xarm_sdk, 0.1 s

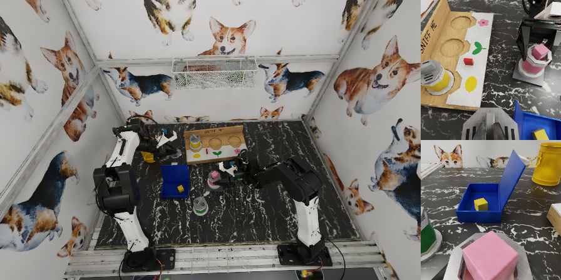R 322 36 67, -3 98 -20, 100 4 2, 54. L 398 216 187, 18 -79 -59, -98 -21 -1, 8. Camera -119 58 878, 64 -1 -77, -3 -100 -1
right.set_servo_cartesian([321.5, 35.6, 67.2, 173.4, -78.2, 98.7])
right.set_gripper_position(505)
left.set_servo_cartesian([397.5, 216.3, 187.0, -179.1, -53.8, -78.6])
left.set_gripper_position(73)

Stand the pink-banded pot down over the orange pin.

right.set_servo_cartesian([321.2, 34.6, 65.1, 175.3, -77.8, 96.5])
right.set_gripper_position(393)
left.set_servo_cartesian([397.5, 216.2, 187.3, -178.8, -53.8, -78.8])
left.set_gripper_position(0)
